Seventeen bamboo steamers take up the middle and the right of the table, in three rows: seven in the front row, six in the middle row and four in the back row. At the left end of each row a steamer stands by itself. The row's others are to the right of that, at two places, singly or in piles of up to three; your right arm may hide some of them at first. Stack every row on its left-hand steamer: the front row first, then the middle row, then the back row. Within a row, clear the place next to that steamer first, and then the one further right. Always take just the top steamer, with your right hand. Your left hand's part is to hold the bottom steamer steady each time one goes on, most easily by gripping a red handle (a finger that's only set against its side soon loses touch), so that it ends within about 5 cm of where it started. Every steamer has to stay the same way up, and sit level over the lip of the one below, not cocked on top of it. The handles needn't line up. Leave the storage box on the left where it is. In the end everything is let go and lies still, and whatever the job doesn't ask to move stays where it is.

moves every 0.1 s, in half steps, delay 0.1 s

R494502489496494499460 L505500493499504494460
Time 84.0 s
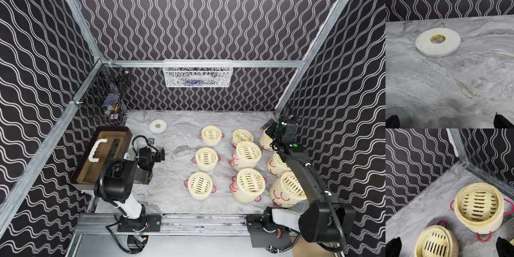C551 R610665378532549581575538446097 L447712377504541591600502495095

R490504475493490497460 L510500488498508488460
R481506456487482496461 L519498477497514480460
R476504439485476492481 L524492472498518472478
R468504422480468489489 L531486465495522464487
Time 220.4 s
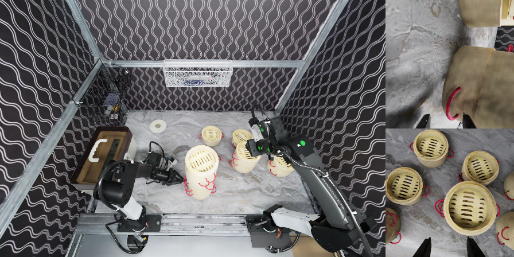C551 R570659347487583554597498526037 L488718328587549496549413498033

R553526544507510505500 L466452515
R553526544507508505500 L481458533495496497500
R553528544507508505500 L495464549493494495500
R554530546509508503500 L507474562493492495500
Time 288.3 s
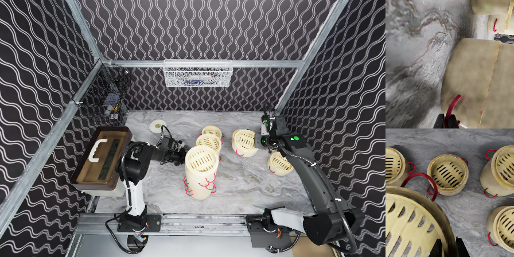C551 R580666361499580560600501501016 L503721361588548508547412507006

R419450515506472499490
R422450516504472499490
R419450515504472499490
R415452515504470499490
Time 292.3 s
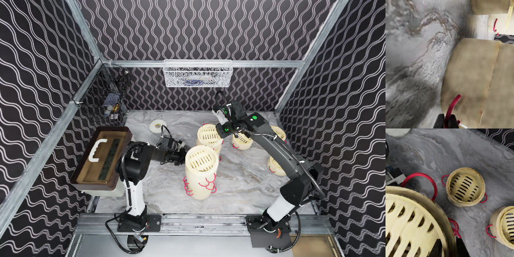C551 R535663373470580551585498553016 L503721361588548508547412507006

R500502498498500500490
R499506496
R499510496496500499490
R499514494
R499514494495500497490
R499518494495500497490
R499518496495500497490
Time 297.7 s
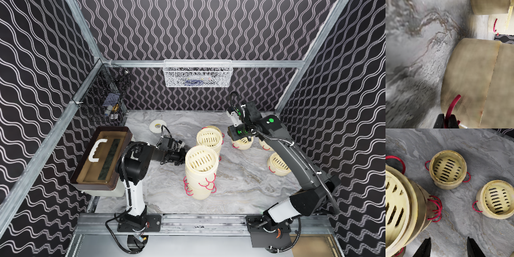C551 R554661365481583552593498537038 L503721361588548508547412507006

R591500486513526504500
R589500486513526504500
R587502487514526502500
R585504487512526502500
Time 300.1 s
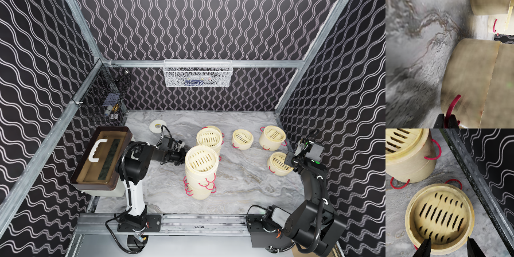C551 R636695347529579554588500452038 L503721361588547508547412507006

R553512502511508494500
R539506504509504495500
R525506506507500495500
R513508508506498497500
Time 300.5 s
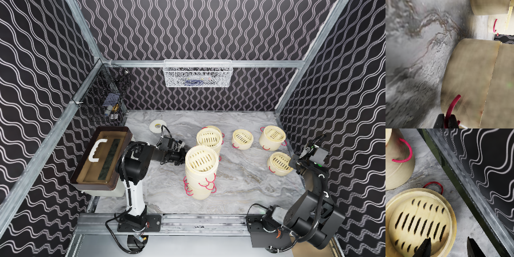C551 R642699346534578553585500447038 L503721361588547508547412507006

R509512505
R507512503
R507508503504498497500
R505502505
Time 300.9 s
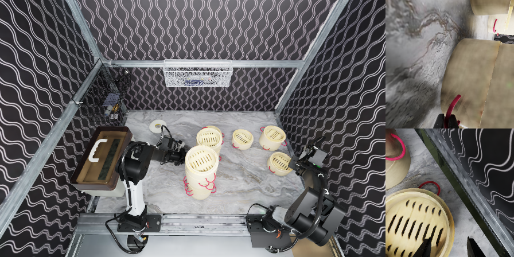C551 R643703346533578553584500446038 L503721361588547508547412507006

R505502505
R505504503502498500500
R502506502
hold
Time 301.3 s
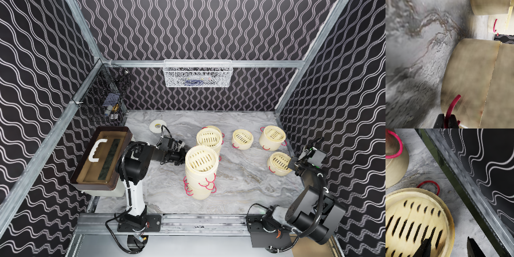C551 R643704346533578553584500446038 L503721361588547508547412507006

R502496502
R502494502
R502494502
R502494502
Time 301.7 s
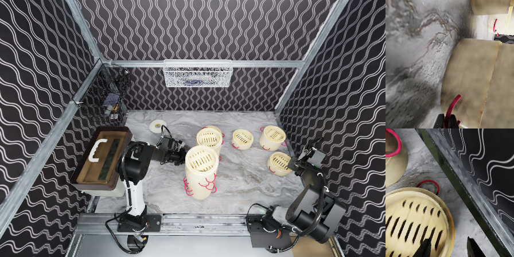C551 R643705346533578553584500446038 L503721361588547508547412507006

R500496502
R500496502
R500496500
hold
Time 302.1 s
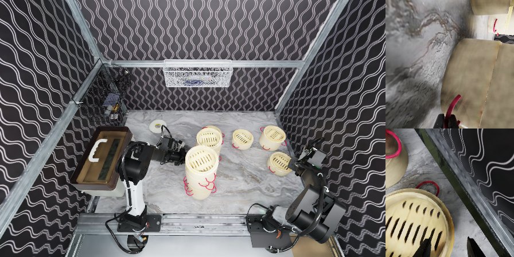C551 R644704346533578553585501447038 L503721361588547508547412507006

hold
hold
hold
hold
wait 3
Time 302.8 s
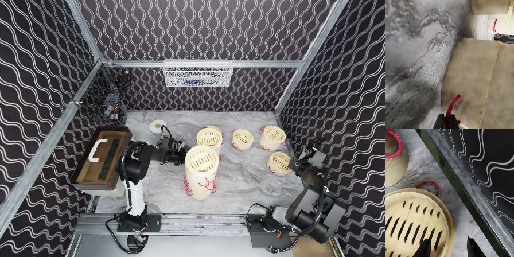C551 R644704346533578554585501447038 L503721361588547508547412507006

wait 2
R505514505
R510532513
R515546516
R515552520
R513542518
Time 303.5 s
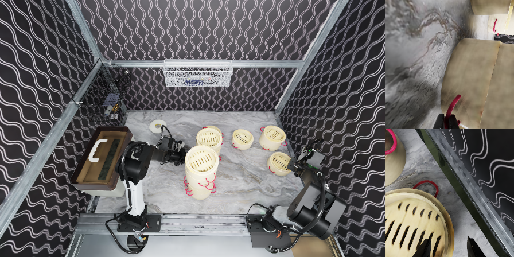C551 R645710347532579553585501447038 L503721361588547508547412507006

R513532520
R513524520
R511522517
R508518513
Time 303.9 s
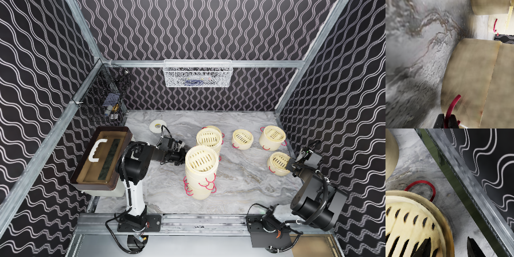C551 R646714349533578553585501447038 L503721361588548508547412507006

R504514510
R503512506500500500462
R501512504498500500462
R500512502498500500481
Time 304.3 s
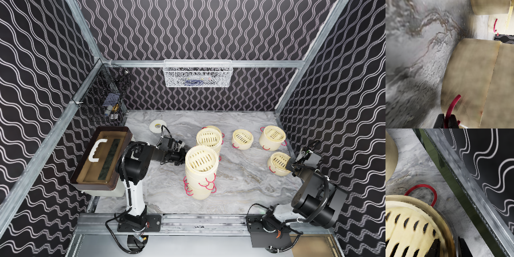C551 R647714350534577555585500447017 L503721361588548508547412507006

R496516501496500503487
R498514500496500503487
R498514500496500503487
R498500502498500502490
R501488506500500500490
R504462512502500498490
R504436516504498497490
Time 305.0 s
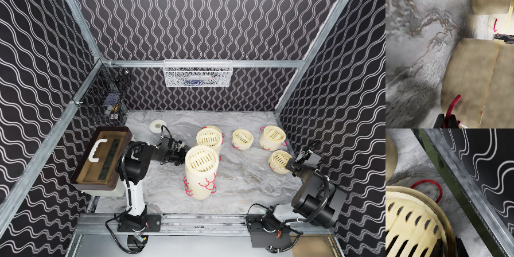C551 R647714350534577554585500447014 L503721361588548508547412507006

R483404521505488495490
R462384526507480495490
R429382525506470497490
R404392521502464502490
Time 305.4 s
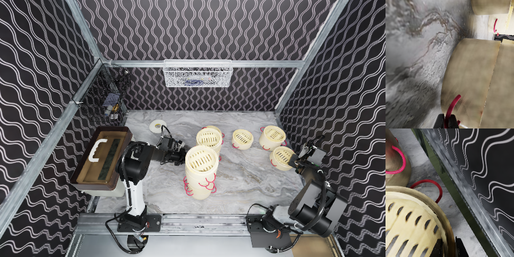C551 R644699353533573560588499453014 L503721361588548508547412507006

R391406515499464504490
R386410511497464505490
R384412512497464505490
R384412512497466505490
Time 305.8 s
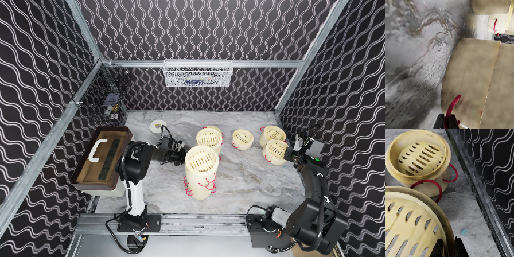C551 R627684356520572566596499472014 L503721361588548508547412507006

R384412510498468502490
R384414508498470502490
R388416507498472502490
R392416507498476502490
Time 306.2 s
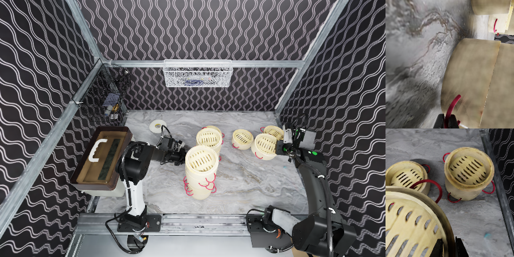C551 R607671359505572569600499494014 L503721361588548508547412507006

R394420508498478502490
R392426511498478500490
R407442512496484501490
R421452512496488501490
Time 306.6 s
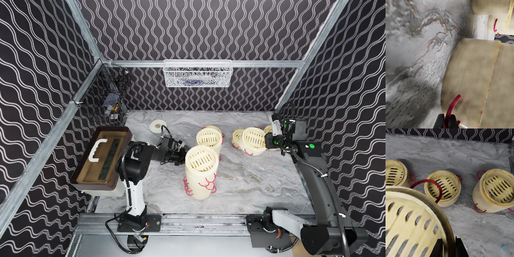C551 R587658361491571570599500513014 L503721361588548508547412507006

R431456513496492501490
R431454513498492500490
R427452515500490500490
R427452515500490500490
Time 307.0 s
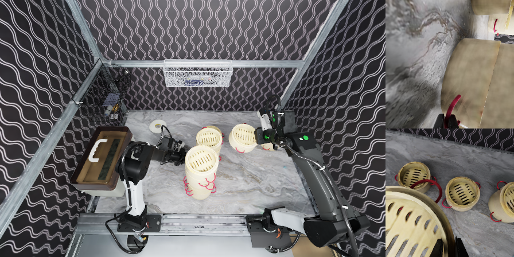C551 R574652362484572568597500523014 L503721361588548508547412507006

R426454518500490500490
R424458518500490500490
R424460518500490500490
R424462518500490500490
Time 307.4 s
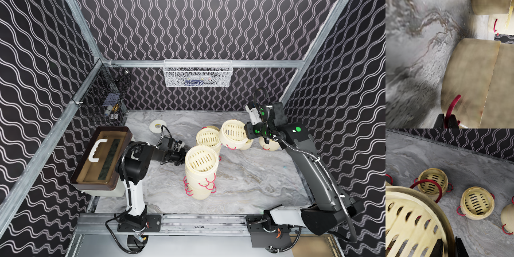C551 R561646365477571566594500533014 L503721361588548508547412507006

R422464520502490500490
R420466520502488500490
R418474521502488500490
R417480523500488500490
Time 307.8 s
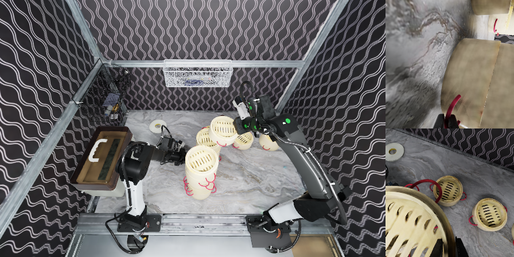C551 R547641367470571564591500542014 L503721361588548508547412507006

R428488521500492500490
R448510520498496500490
R468526517
R478530518498502498490
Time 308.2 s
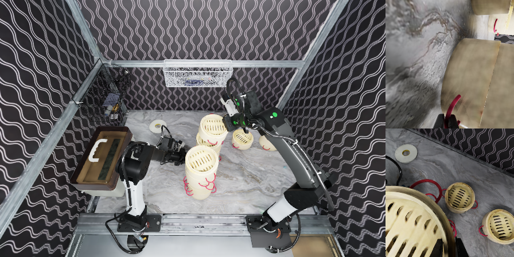C551 R538642369467572561588500548014 L503721361588548508547412507006

R479532519
R479524521
R481520521502502502490
R483512519
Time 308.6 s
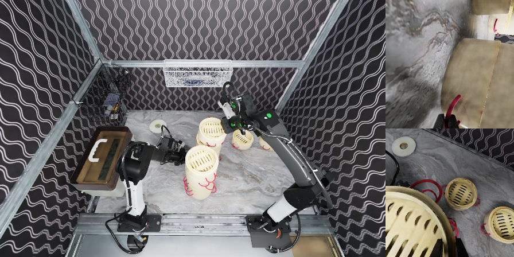C551 R537648370468575558588500548014 L503721361588548508547412507006

R483506519
R483510519504504501490
R484510517
R484504517
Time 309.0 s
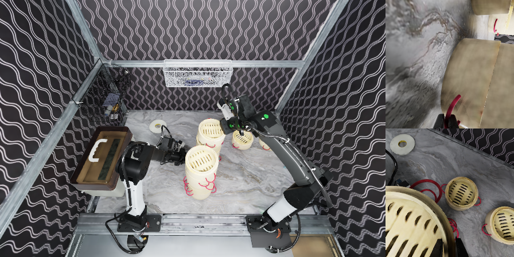C551 R537649371468575558588500548014 L503721361588548508547412507006

R484508517502504502490
R486506514
R486508514
R486508514
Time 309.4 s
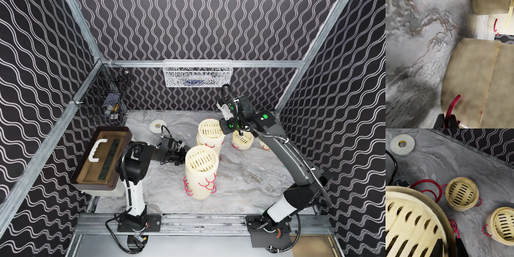C551 R537650371468575558588500548014 L503721361588548508547412507006

R486506514
R486502514
R486500514
R486500514
R486500514
R488500514
R486500514
R488500514
R488500514
R486500514
R486500514
R486500514
R488500514
R488500514
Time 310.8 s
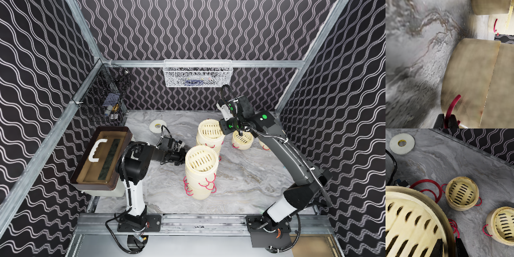C551 R536651371469575558588500548014 L503721361588548508547412507006

R488500512
R492498511
R491496509
R491498509
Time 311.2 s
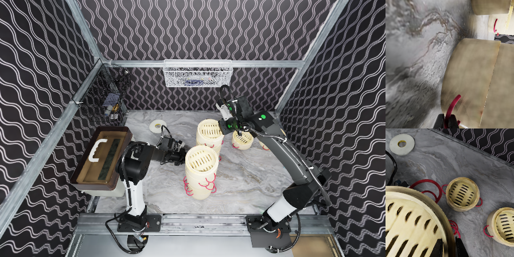C551 R536651372469575559588500547014 L503721361588548508547412507006

R493498509
R493498509
R493498509
R493498509
R493498509
R493498509
R495498507
R497496505
R496494503
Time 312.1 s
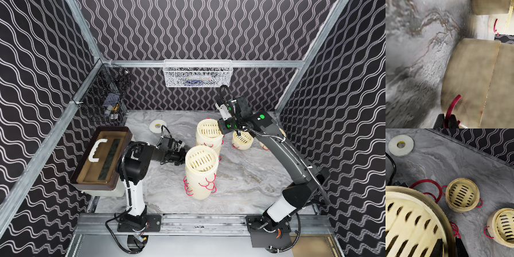C551 R535651372469575559588500547014 L503721361588548508547412507006

R496494503
R498496500502500498490
R498498498501500496490
R499500496499500494490
R501500496499500492490
R503500493498500490490
R505500491498500488490
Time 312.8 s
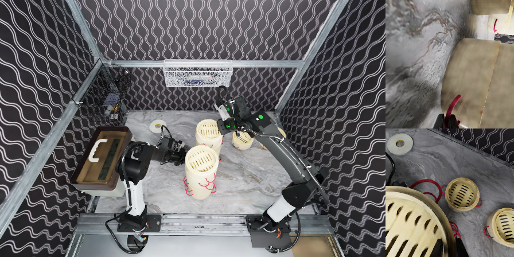C551 R535652372471575559588498547014 L503721361588548508547412507006

R505496491498500490490
R505496493499500494490
R507496495
R507496495
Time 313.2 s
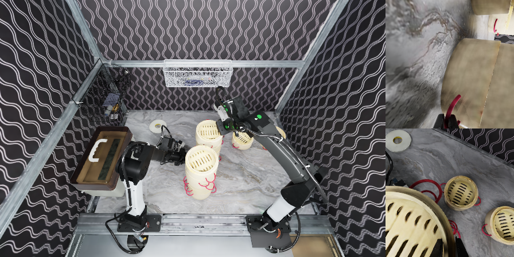C551 R535652372472576559588496547014 L503721361588548508547412507006

R505496495
R507496495
R507496495
R505496495
R505496495
R507496495
R507496495
R505496495
R505496495
R507496495
R505496495
R505496495
R505496495
R507496495
R507496495
R505496495
R505494495
R505494495
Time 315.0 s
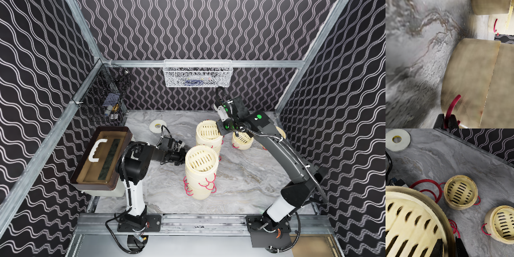C551 R535653372473577558588496546014 L503721361588548508547412507006

R503494495
R504494497
R504494497
R505498495
R507500495497500496490
R505504495
R506506497
R506508497497500496490
R506510497497500494490
R504512497495500495490
R504516497495500495490
R504518497495498495490
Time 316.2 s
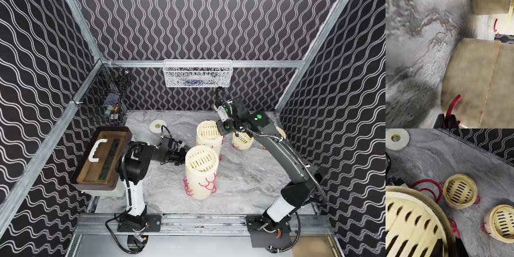C551 R535653372474577558588495546014 L503721361588548508547412507006

R504518497495498495490
R504516497495500495490
R504516497495500495490
R504516497495500495490
R504514497495498495490
R505512495495498495490
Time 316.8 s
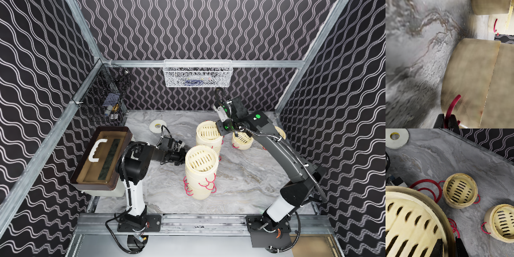C551 R535654372474578557588495546014 L503721361588548508547412507006

R505510495
R504508497
R504506497
R504506497
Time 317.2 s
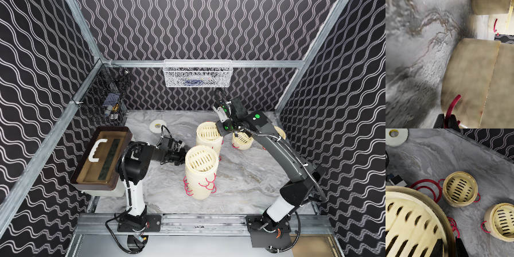C551 R535655372475579557588495547014 L503721361588548508547412507006

R504506497
R504506497
R504506497
R504506497
R504506497
R504504497
R504504497
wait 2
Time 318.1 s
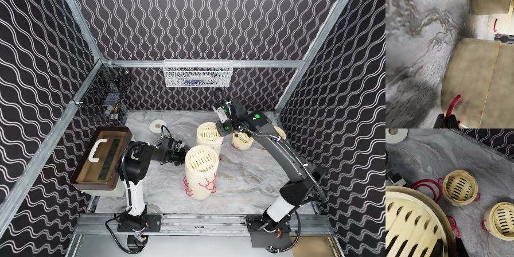C551 R535655371475579556588494547014 L503721361588548508547412507006

hold
R502502500500502500527
R500502500500502500527
R500502500500502500522
hold
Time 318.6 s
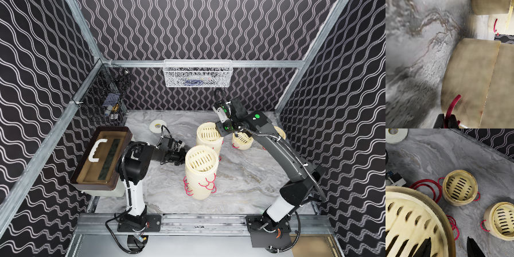C551 R535655371475579556588494547038 L503721361588548508547412507006

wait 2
R504482497502500502500
R505464495
R509434491505500503500
R510410486507502505500
R512430486
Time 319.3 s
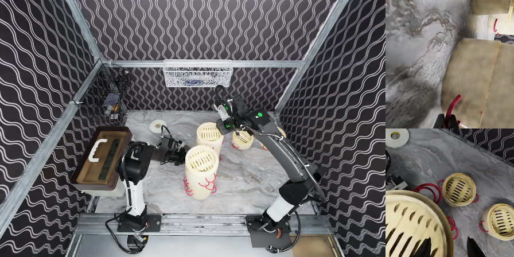C551 R536646371473576559588495547038 L503721361588548508547412507006

R542474494496512501500
R567514504490522498500
R572526509488526498500
R579532512492530499500 L500500500500500500519
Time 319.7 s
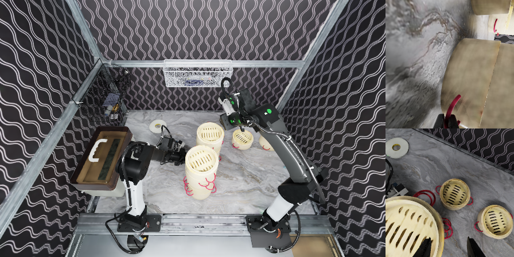C551 R542644373478577560591495540038 L503721361588548508547412507006

R575530511496530501500 L500500500500500500519
R575536515498530502500 L500500500500500500512
R553510516505524505500
R552508522507524507500
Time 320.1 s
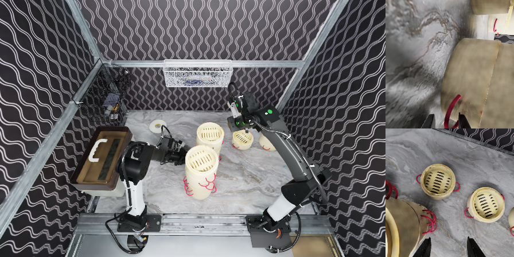C551 R553654375489582557596495527038 L503721361588547508547412507025

R552510524509526509500
R565524526507530507500
R552510520507524505500
R548510523509524507500 L496496501500500500509
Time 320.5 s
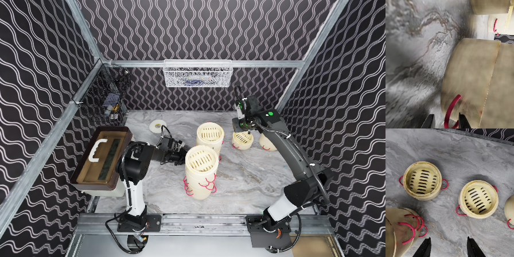C551 R562661378495582556599496514038 L503721361588547508547412507025

R548514525509526507500 L492492501500500500509
R561534527507530505500 L490488500500500500505
R550518523507524505500 L492488501
R550516525509524505500 L484476502
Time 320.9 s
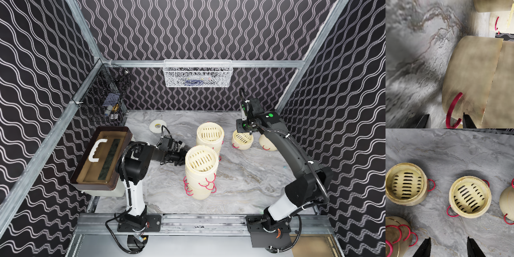C551 R569668381502583556600497502038 L503722360588548507547412508033

R549520527509526505500 L476464504
R559538529505530505500 L470452503
R548526523505524503500 L479454505506500499500
R549530527505526503500 L478448512
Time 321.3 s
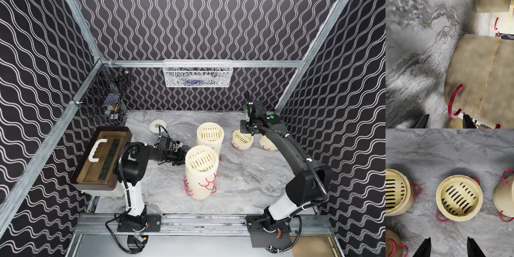C551 R576672383506583556600498491038 L500719360587548507548413509033

R549542531503528504500 L473444520
R558560534501532504500 L464434528
R548548525500524502500 L471444521
R546546525500524502500 L483454535
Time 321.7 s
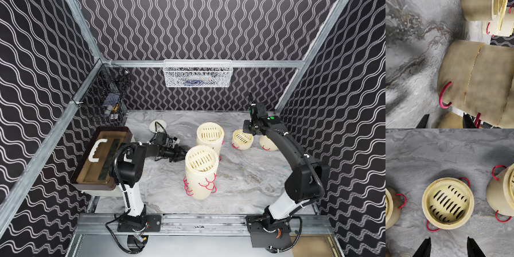C551 R584681387513583554597500477038 L495713364587548509547412508033

R547544527502526502500 L494464552
R556556532503530504500 L496466578
R550550523500526502500 L493484560
R543550518500524502500 L494500552492500501500
